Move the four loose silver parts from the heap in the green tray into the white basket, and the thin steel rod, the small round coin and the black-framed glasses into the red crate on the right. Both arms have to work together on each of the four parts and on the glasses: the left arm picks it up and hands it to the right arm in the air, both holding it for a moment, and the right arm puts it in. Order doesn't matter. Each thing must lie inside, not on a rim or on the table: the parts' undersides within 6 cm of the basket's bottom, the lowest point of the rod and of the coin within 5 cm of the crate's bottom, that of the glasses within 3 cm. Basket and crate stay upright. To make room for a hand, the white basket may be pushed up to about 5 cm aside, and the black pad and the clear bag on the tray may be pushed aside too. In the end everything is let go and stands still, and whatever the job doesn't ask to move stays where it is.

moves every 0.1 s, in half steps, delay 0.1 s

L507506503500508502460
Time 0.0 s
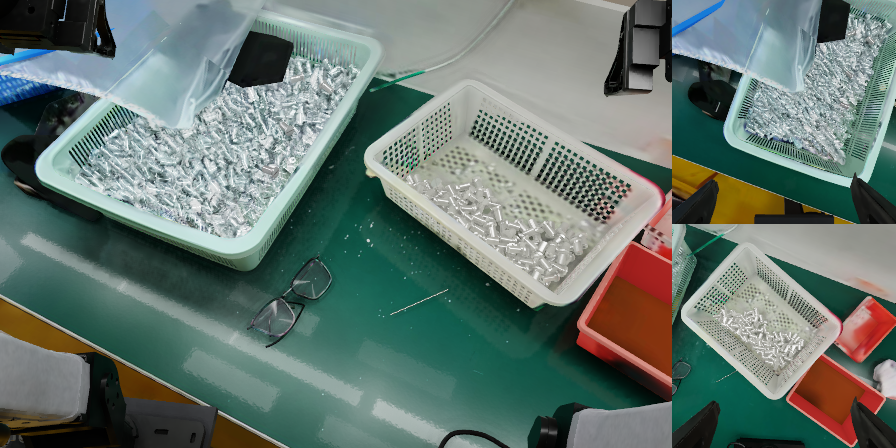C554 R572575341502589546599503490092 L437576358506589546600498491092

L512510506499514502460
L521518510499528504460
L530522516499540506471
L541528519499550506484
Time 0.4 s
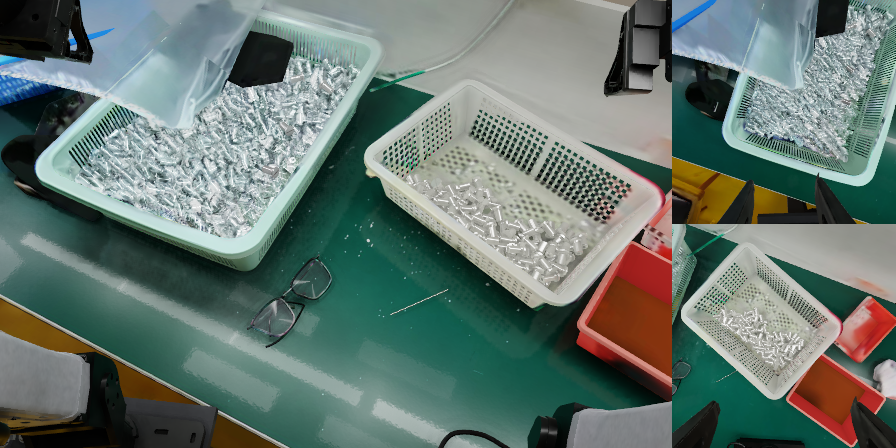C554 R572575341502589546599503490092 L438579358507590544599499485034

L546530520499556506500
L548530520499558506500
L547528518501558506500
L547528518501558506500
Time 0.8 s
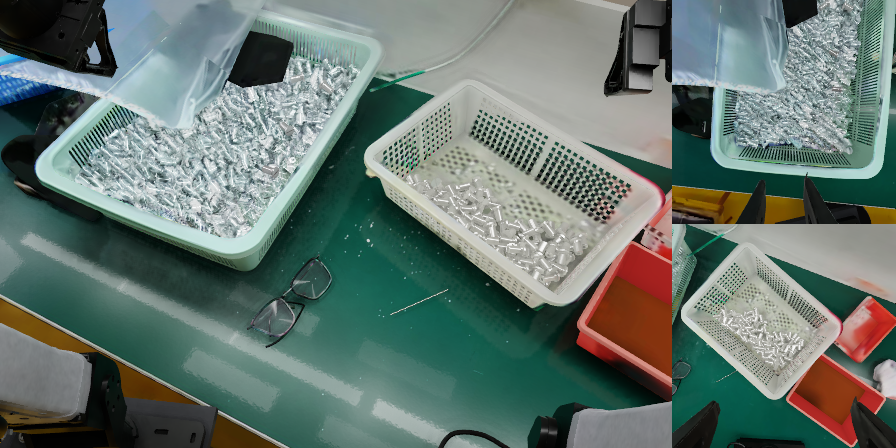C554 R572575341502589546599503490092 L443584361514591539592502462025

L547528518501558506500
L548530520501560506500
L548530520501560504500
L547530518501560504500
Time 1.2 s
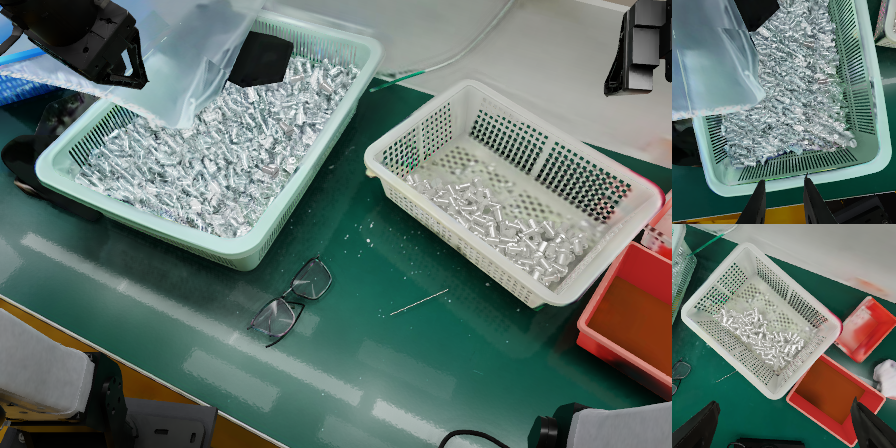C554 R572575341502589546599503490092 L449590363520593532579504438025

L547528518501558504500
L547526518501558504500
L548526520503558503500
L548522522503558503500
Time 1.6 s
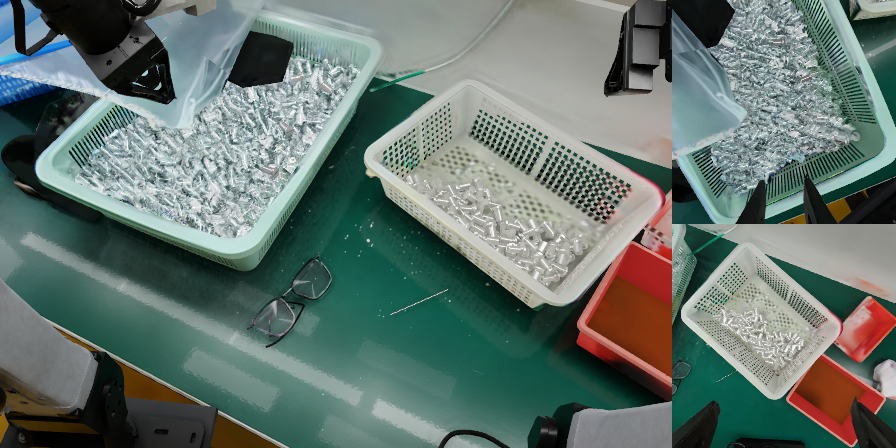C554 R572575341502589546599503490092 L455597365524595522559503419025

L546516522505558503500
L547512524506558501500
L547510524508558500500
L549508524506560501500
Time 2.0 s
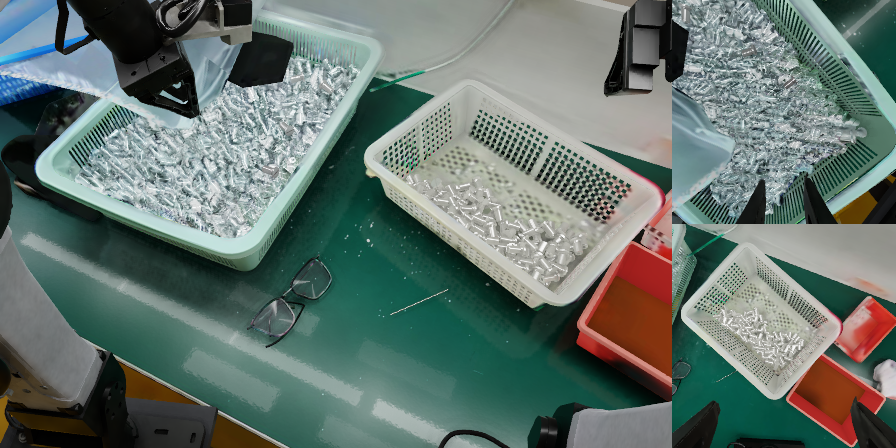C554 R572575341502589546599503490092 L461604368525596512535502407025

L549510524506560501500
L549510524506558501500
L547512524504558501500
L547512524504558501500
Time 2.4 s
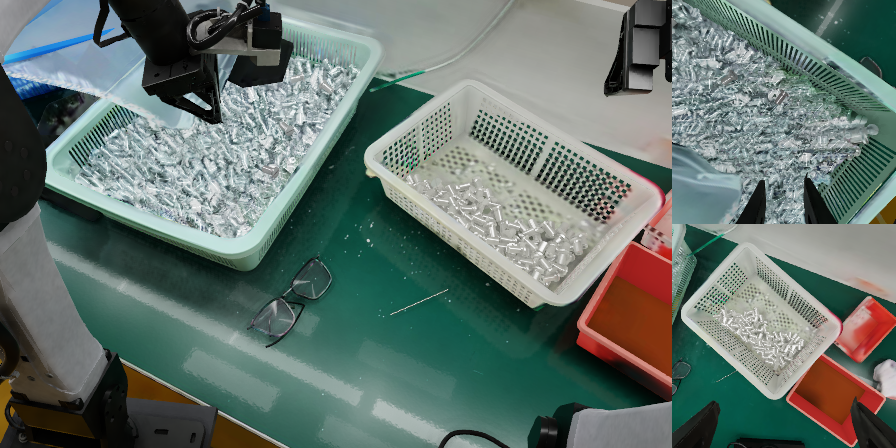C554 R572575341502589546599503490092 L467609370525597503508501400025

L545514524504558501500
L542524523506558501500
L536532522507558503500
L526540516505550503500
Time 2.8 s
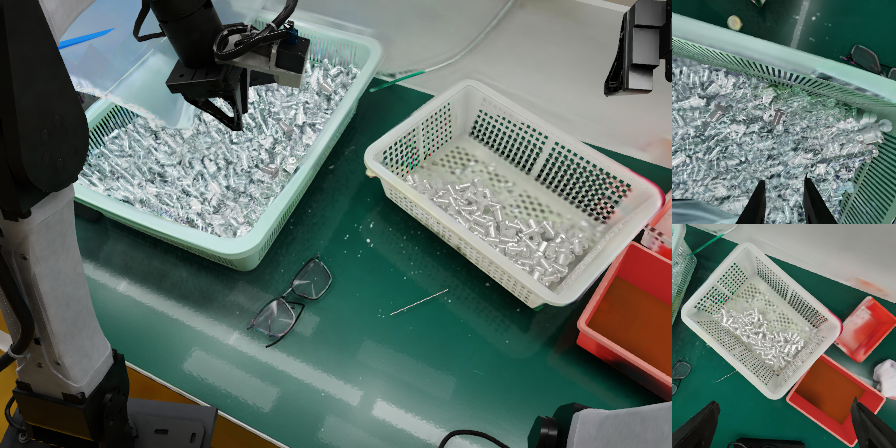C554 R572575341502589546599503490092 L472614372523597494481498402025

L518538514506542501500
L511532514508532500500
L508532506504526499500
L508536500500522500500
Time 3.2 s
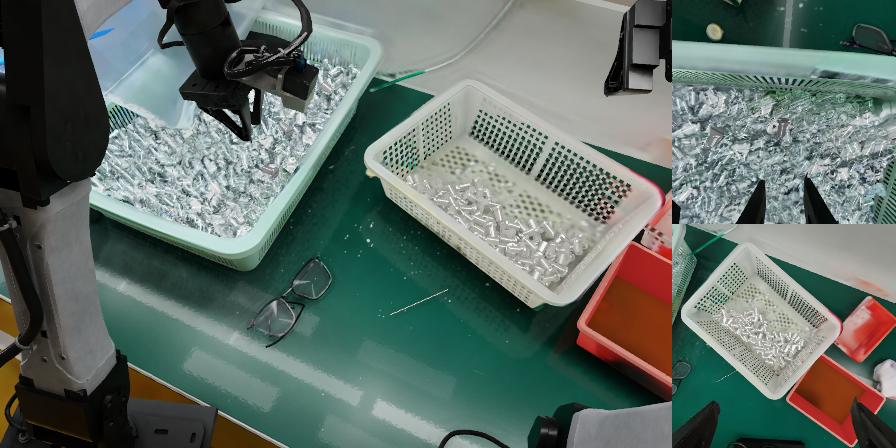C554 R572575341502589546599503490092 L474620374520598492464500407025

L508526500498518500500
L508522498498514500500
L508520500500514500500
L508522500500514500500
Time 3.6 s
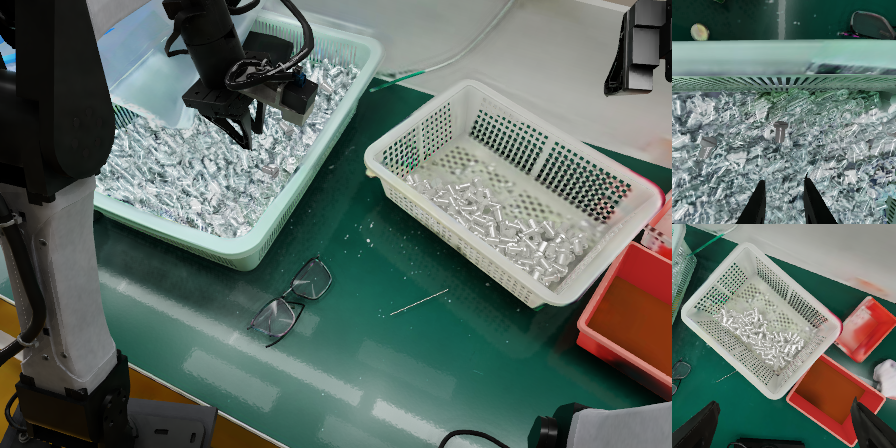C554 R572575341502589546599503490092 L474624374518598490458499409025

L508526500500514500500
L508528498498512500500
L508522498498510500500
L508516500500508498500
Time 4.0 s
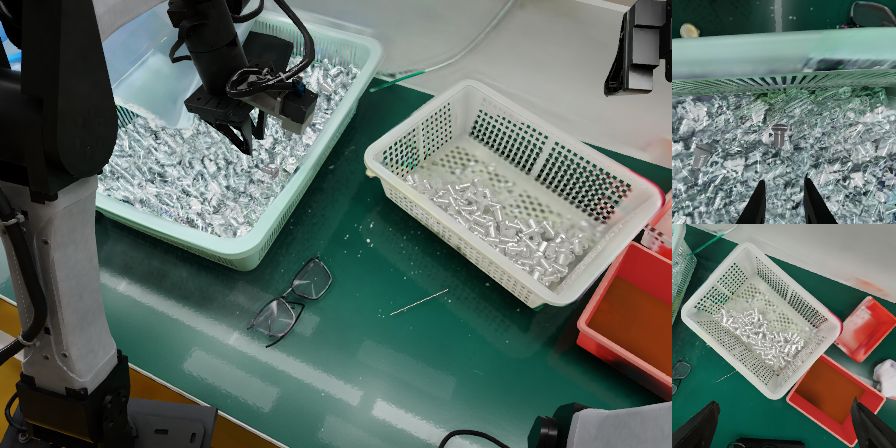C554 R572575341502589546599503490092 L474627374517598489454498411025

L508510500500508498500
L508508500500506498500
L508506500
L508506500
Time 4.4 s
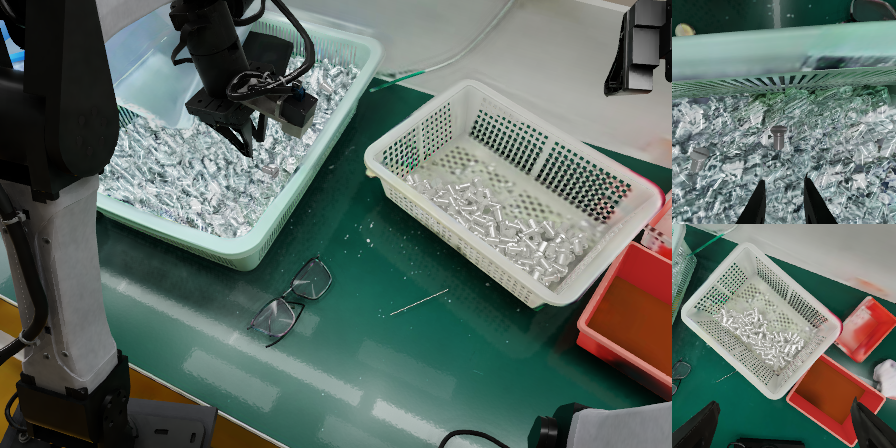C554 R572575341502589546599503490092 L474627374517598489452498412025

L508506500
L506504501
L504502499
L504500499
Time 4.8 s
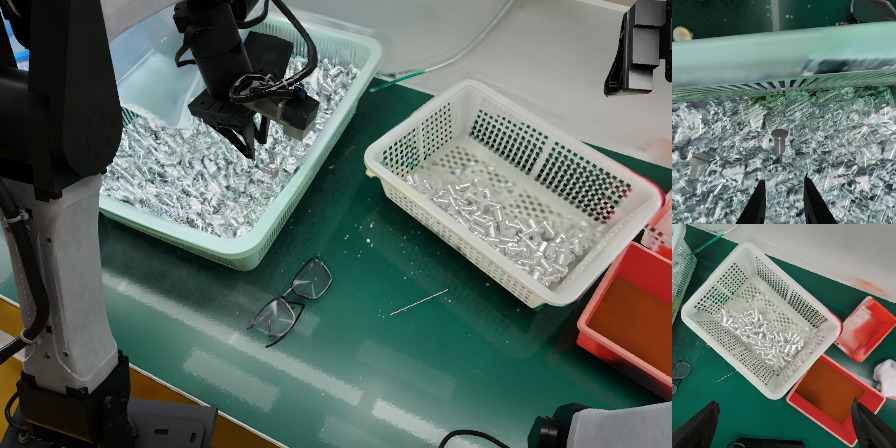C554 R572575341502589546599503490092 L475628374517598488451498413025

hold
hold
hold
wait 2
L502516500
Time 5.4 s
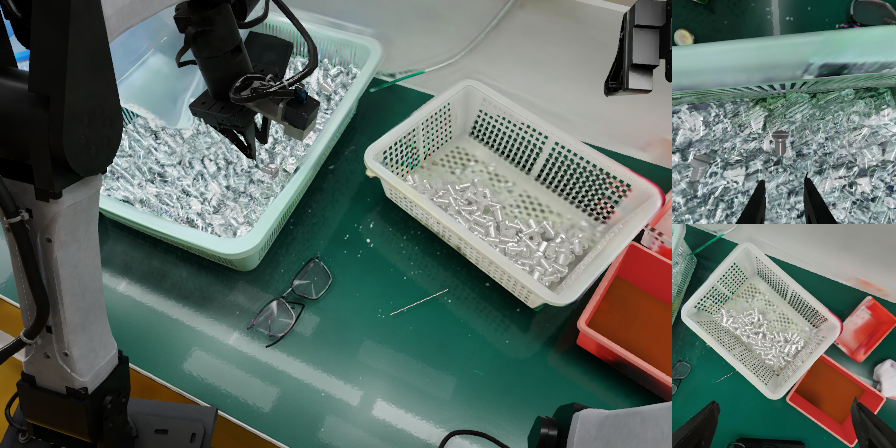C554 R572575341502589546599503490092 L475628374517598488451498413025

L504532499
L501526496
L501524494
L501524498
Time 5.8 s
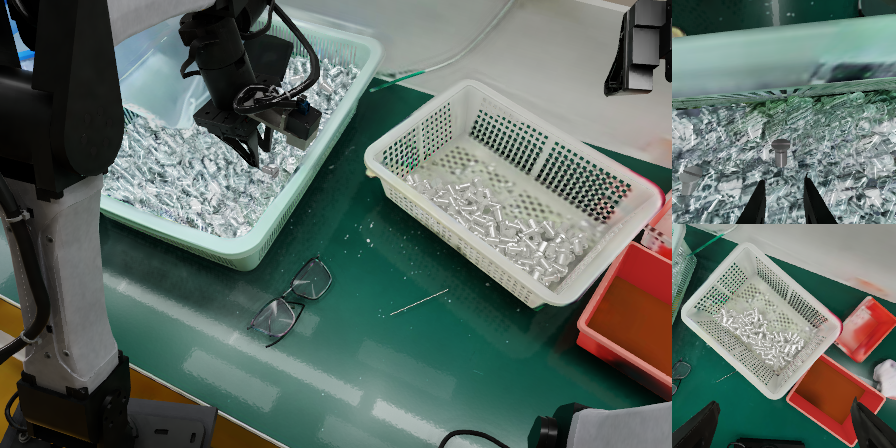C554 R572575341502589546599503490092 L476632374518598489450499413025

L501522498
L501512498
L500506498
L500508500
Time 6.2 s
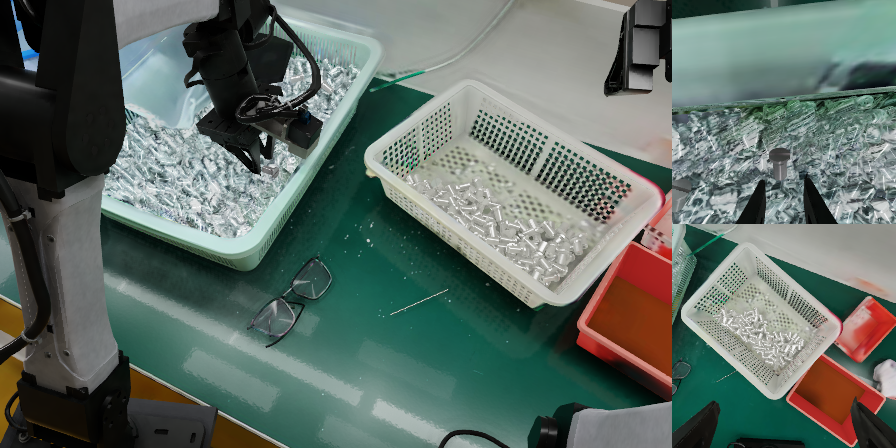C554 R572575341502589546599503490092 L476635374518598488450499413025

L500514500
L500516500
L500518498
L500518498
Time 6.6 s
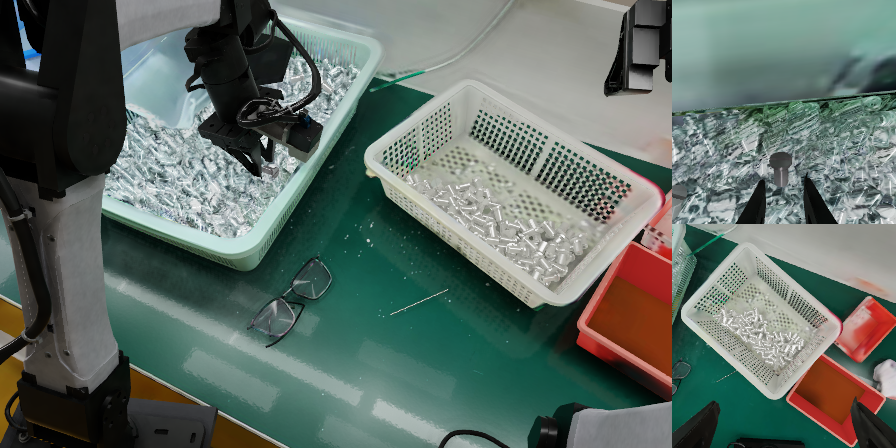C554 R572575341502589546599503490092 L476637374518598489450499413025

L500516498
L500510498
L498508499
L500508498
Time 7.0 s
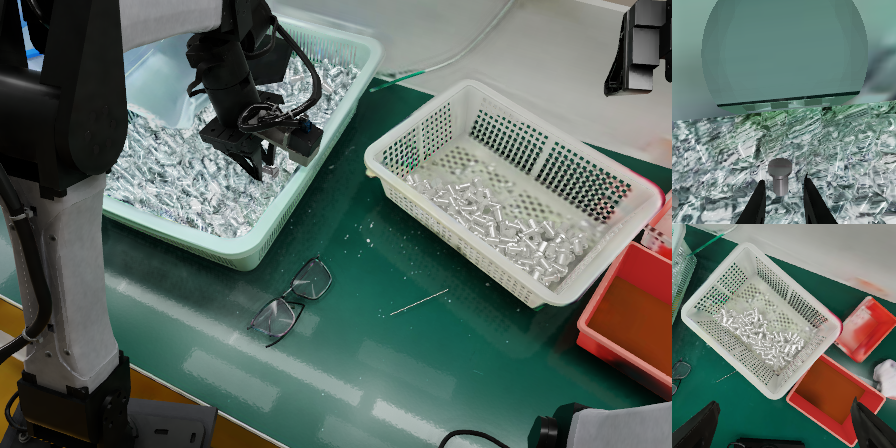C554 R572575341502589546599503490092 L476639374518598489450499413025

L500508498
L500508498
L500508498
L500508498
L498508499
L500508498
L500508498
L500508498
L500508498
L500508498
L500508498498498500495
L500508498498498500495
L497508497499498502492
L497508495497498503492
L496506493497498503493
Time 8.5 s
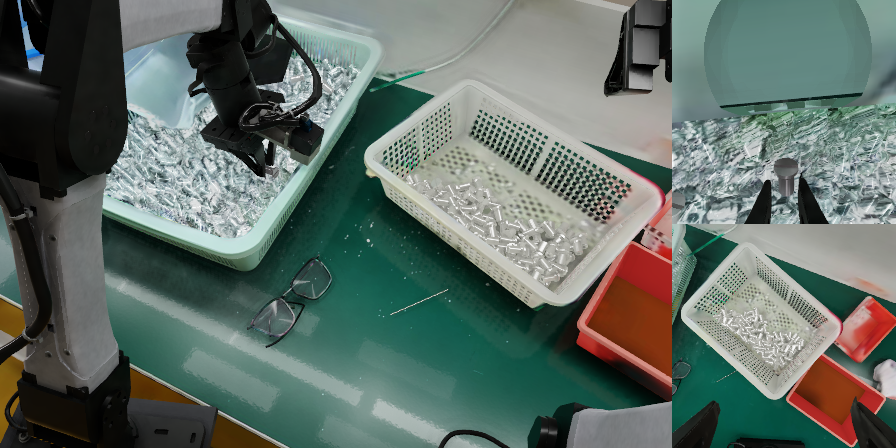C554 R572575341502589546599503490092 L476639375519598490450501413015

L493506489495498503494
L494508491495498503495
L494508491495498503495
L494506491495498503495
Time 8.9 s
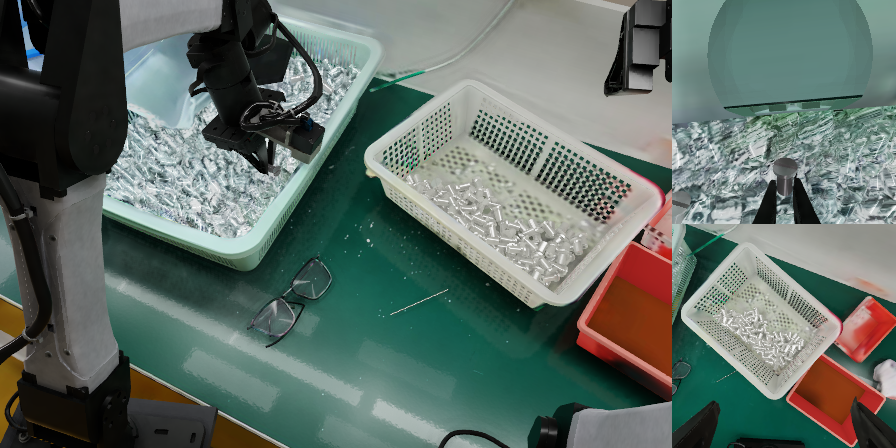C554 R572575341502589546599503490092 L477639375519598491450502413010

L494506491495498503495
R490504502504494501495 L490486492496500501506
R482508504507486504495 L488466493
R466516504512478507492 L492438492497498488500
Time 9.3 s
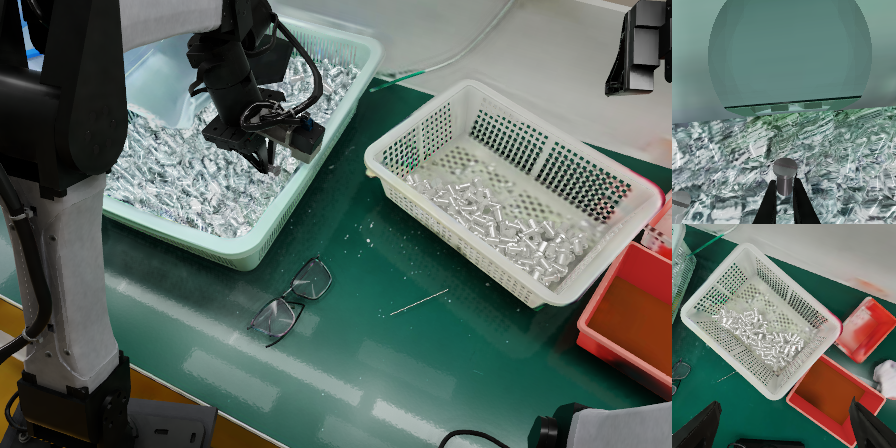C554 R572576342502589546599503490089 L476639374519598489451499413010

R451514503519468510492 L503408514510498473500
R452508499519470510492 L510398526517498467500
R447506500519466510492 L512374534524498462500
R446510504519464510492 L516354531527500457500
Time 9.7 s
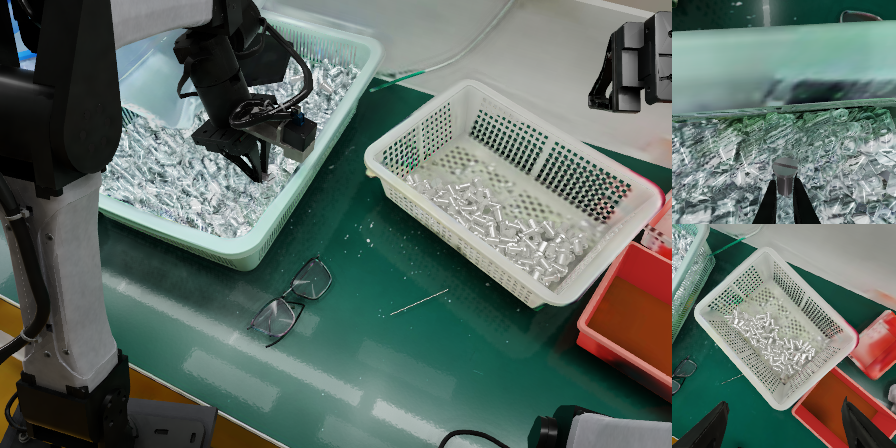C554 R568579343494585552600507501077 L476635369524595480452494412010

R446510504517464510492 L515356529529500456500
R439512504519460512492 L522354524528498452500
R433514505524456513492 L528356514523498449500
R445510501519462512492 L524378515521500460500
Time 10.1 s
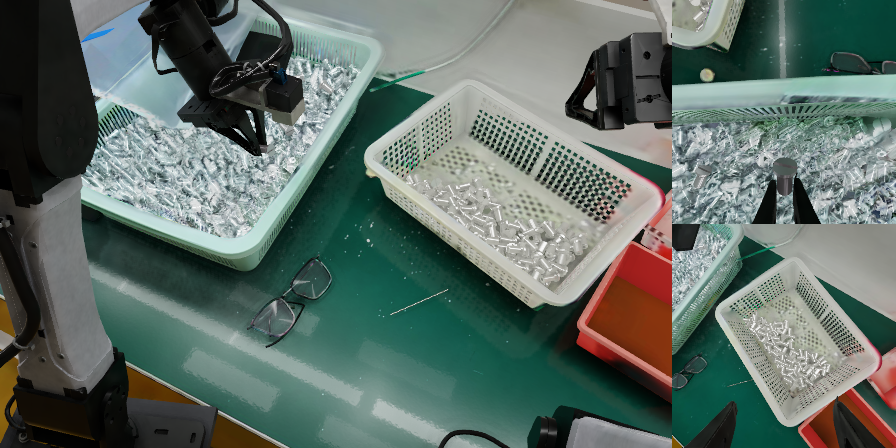C554 R562582344482580557598511516065 L477622369541590482455503411010

R440508500520460514492 L541394507517498459500
R435510503524456513492 L556408493509496459500
R429514502526454514492 L573420477500496457500
R426514499526452514492 L583430466492494457500
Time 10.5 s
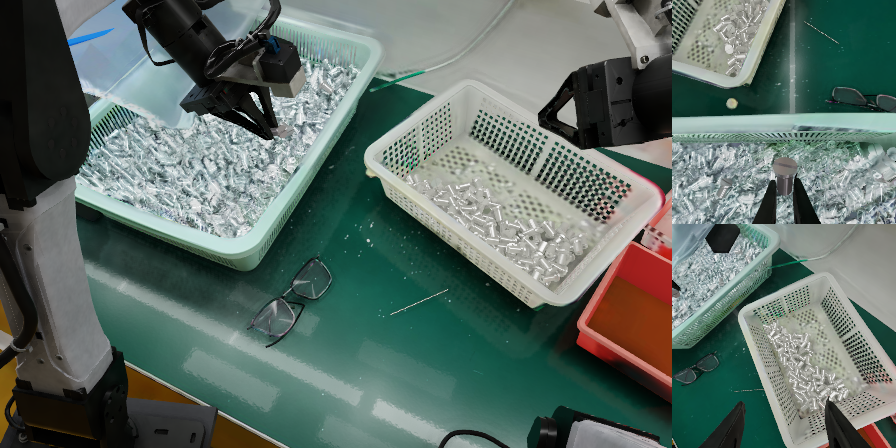C554 R555586346468574559593514534053 L483615368555581482458508410010

R439506496522460513492 L570442467492496465500
R441506495522460513492 L571446469490494465500
R438506498524458513492 L575448468489494463500
R443504495519464512492 L565448470492494467500
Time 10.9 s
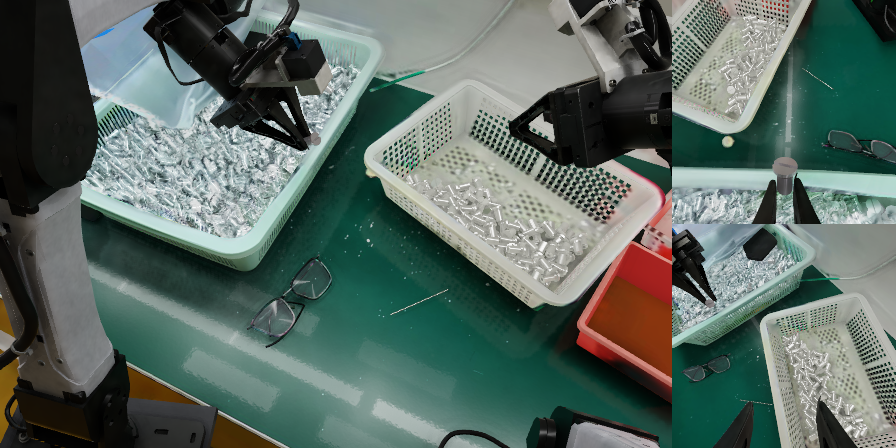C554 R547589347453566559585514551041 L494614362566570474460504408010

R441506495522462513492 L566444468488494466500
R438510498524458515492 L570440467487492462500
R447508494517466512493 L556440475493494469500
R445510492518462514500 L544438477492496473500
